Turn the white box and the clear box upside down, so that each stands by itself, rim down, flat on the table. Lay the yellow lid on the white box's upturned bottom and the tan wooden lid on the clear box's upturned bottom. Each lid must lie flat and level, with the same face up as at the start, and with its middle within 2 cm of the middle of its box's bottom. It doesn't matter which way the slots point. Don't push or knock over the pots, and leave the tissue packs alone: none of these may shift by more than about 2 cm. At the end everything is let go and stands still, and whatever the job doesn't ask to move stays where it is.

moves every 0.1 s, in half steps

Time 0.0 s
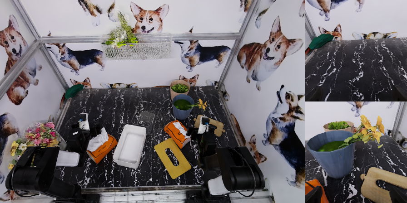C550 R562692374503521598600504496093 L410689380494520598600507505093

L512504504495500499460
L521510508489500497460
L545506520482504497476
L563494530481504495500
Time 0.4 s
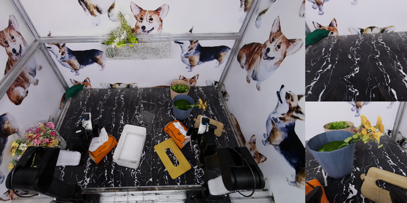C550 R562692374503521598600504496093 L415692381496526596600507502052

L588482540478506495500
L602484541474506495500
L615488538467504496500
L620492535463504497500
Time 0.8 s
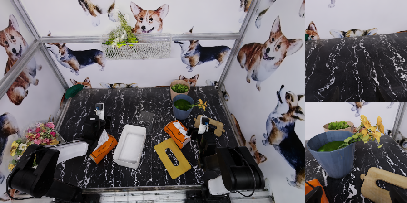C550 R562692374503521598600504496093 L435684389506534594600504492051

L623506528460502499500
L621520522457502503500
L622528508456502506500
L621526499460502508500
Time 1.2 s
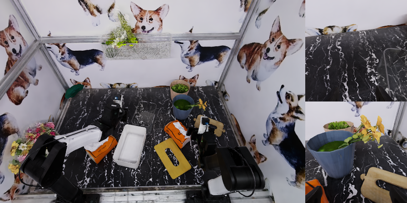C550 R562692374503521598600504496093 L459682394513548587599501484051

L622524484461502510500
L622522477464502510500
L619526469466502514500
L614530463468500517500
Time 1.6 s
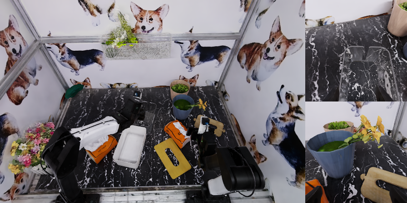C550 R562692374503521598600504496093 L483682392518560578597501477051

L593532464471500518500
L576532467475498517500
L542528477483496515500
L525522487488494512500
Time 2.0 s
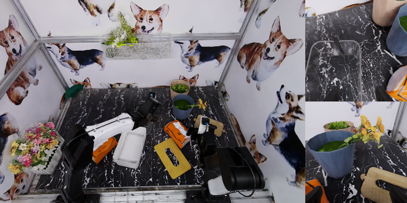C550 R562692374503521598600504496093 L498684388518569570596503473051

L505516492494494509500
L497510499497494507500
L496506500499494505500
L497504502500494504500
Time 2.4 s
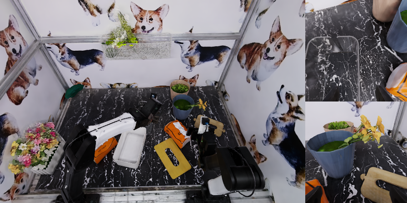C550 R562692374503521598600504496093 L499685387516571569596504473051

L498504504500494504500
L499502503502494503500
hold
hold
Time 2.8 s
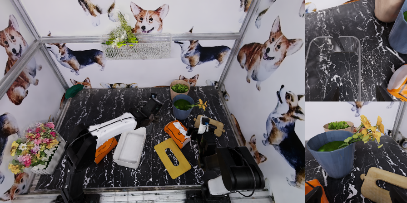C550 R562692374503521598600504496093 L498686387514571570597506475051

hold
hold
hold
hold
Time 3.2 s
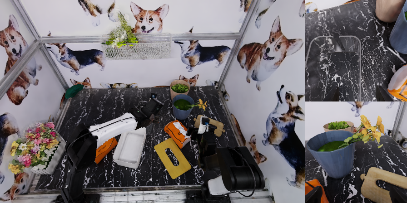C550 R562692374503521598600504496093 L498686387513570570597506476051

hold
L509512506500502500500
L519524512501504497500
L520548521
L518562526
L515554524
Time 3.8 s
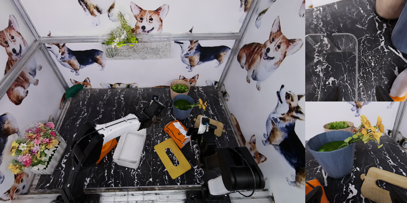C550 R562692374503521598600504496093 L501693389512571569597507476051

L509544518501504497500
L504526510
L501516506
L498512504
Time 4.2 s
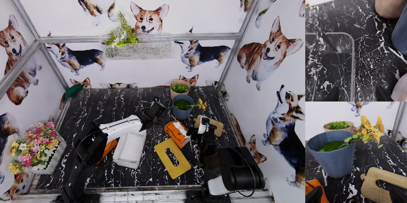C550 R562692374503521598600504496093 L502696391513570570597506476051

L497512502
L496514500
L496514500
L496512500
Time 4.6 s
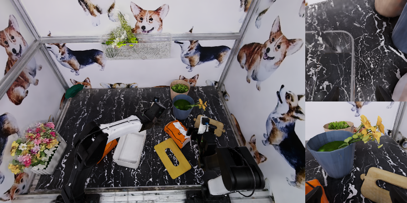C550 R562692374503521598600504496093 L502697391514571570597506475051

L499504503
hold
hold
hold
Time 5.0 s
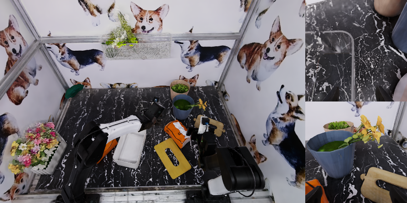C550 R562692374503521598600504496093 L502697391515571569596505474051

hold
hold
L499500498500500500460
L499500498500500500460
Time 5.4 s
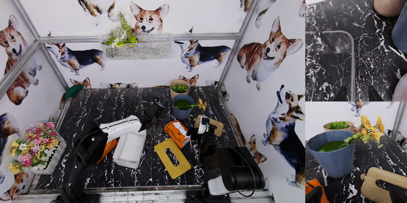C550 R562692374503521598600504496093 L502698391515571569596505474022

L499500498500500500469
L500498500500500500489
hold
hold
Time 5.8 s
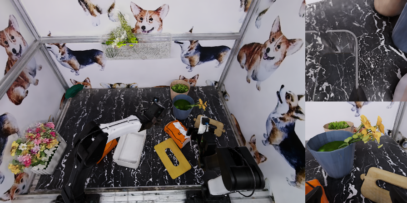C550 R562692374503521598600504496093 L502698391515571569596505474002

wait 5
L499484498498502504499
L497472495494506506499
L498458501491518508499
L498448508487528510499
L497446518489538509499
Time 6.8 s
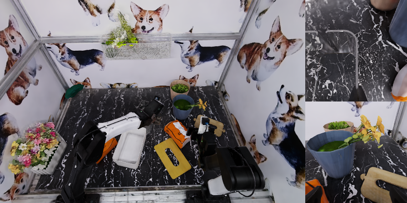C550 R562692374503521598600504496093 L501695391517576563594507466002

L494446525491546508499
L492458521490556506499
L493462516488566507499
L488464512490580504499
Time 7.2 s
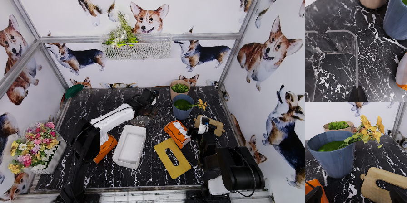C550 R562692374503521598600504496093 L498690395529581552582507444002

L485464507495592499499
L475472501499600494499
L470476497501606490499
L469482495507606481499
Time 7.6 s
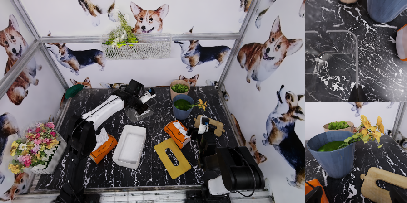C550 R562692374503521598600504496093 L489688398546583532553503415002

L471488492511606477499
L477498489516594472499
L482502490518584468499
L496512490516564472499
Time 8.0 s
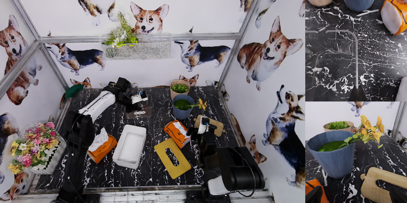C550 R562692374503521598600504496093 L480694399561578512517503401002

L506518494515546474499
L515514493511530479499
L515512491506518482499
L518508491502512487499
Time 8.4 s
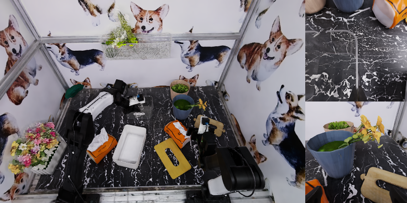C550 R562692374503521598600504496093 L479697399567573508505506400002

L514506492501508490499
L509504492499506494499
L509504492499506494499
L509504492497506495499
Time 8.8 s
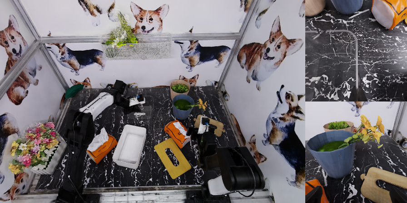C550 R562692374503521598600504496093 L480697399568572508504507400002

L509504492497506495499
L509504492497504495499
L507502493497504495499
L506502494
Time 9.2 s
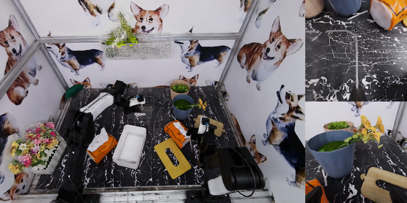C550 R562692374503521598600504496093 L480697399570571506502507400002

L504500495
hold
hold
hold
hold
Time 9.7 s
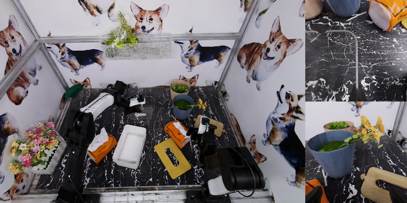C550 R562692374503521598600504496093 L481698398571571506502506400002

L499500498500500500540
L499500498500500500540
L499500498498498501534
L499500498498498501510
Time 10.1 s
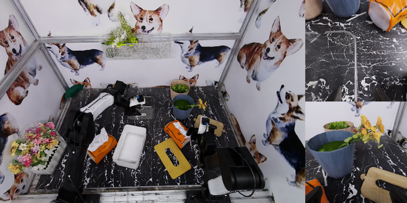C550 R562692374503521598600504496093 L481698398571570505501506400047

L500500500498498501505
hold
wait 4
L491484496
L483468492497500502500
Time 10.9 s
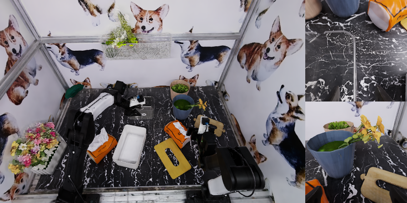C550 R562692374503521598600504496093 L481698397570571504501505400049

L474448492494496501500
L468424498496492500500
L470418504482478497500
L466420506467462496500
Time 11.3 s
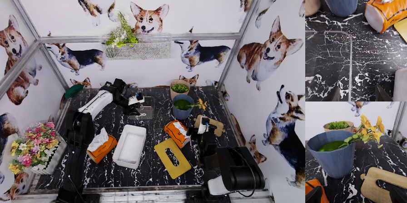C550 R562692374503521598600504496093 L479692396569572502506497400049

L465424507452444494500
L466434502440436494500
L468442498432430492500
L471440499432428492500
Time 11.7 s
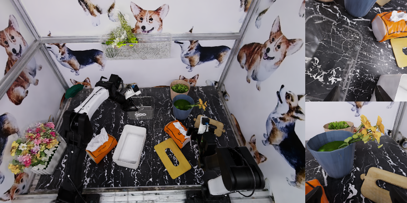C550 R562692374503521598600504496093 L475686397569572502534470411049

L471448499430428493500
L471454499430426493500
L472460501430426493500
L471470502428426493500
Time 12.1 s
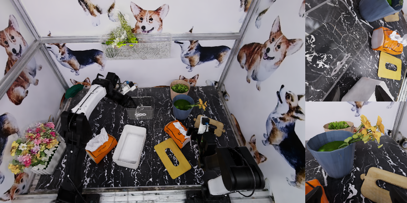C550 R562692374503521598600504496093 L472683397569572501560444443049

L472470503430426493500
L474474507430426493500
L475484506429426494500
L478486506429426494500
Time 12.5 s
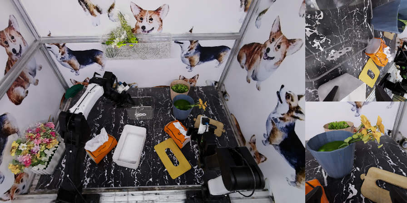C550 R562692374503521598600504496093 L469681396570572501571431489049

L479492508431426495500
L480496510430426496500
L482500509430426496500
L482504509429426494500
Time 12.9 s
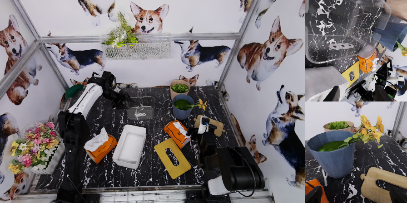C550 R562692374503521598600504496093 L468681397570571501566434537049

L485506509429426494500
L485508509429424494500
L486506511430424496500
L486504511432424497500
